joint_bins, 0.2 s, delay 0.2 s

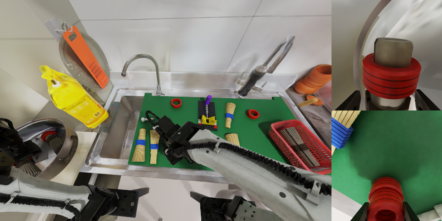R joints 48 90 57 -51 0 8, 191 -22 50, 7 7 -100, 64 -77 -1, 40. L joints 65 114 83 -48 -28 5, 105 636 60, -36 36 -86, 79 -38 -48, 66. Camera 78 -2 556, 55 7 -83, 7 -100 -3

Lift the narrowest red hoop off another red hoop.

128 128 128 128 128 128 0 128 128 128 129 128 129 178
